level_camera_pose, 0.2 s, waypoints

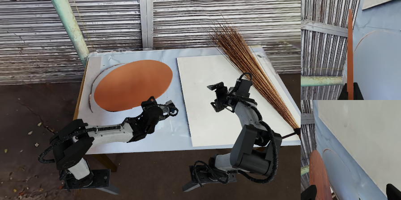R 313 738 498, -35 65 67, 30 76 -58, 94. L 2 697 450, 11 25 96, 25 93 -27, 7. Camera 874, -1 84 54, 100 1 0
R578684374465565567530576442094 L500674363511525596525593473007

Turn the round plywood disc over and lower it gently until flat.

R578685374465566567530575441094 L505703366487515598508599486000
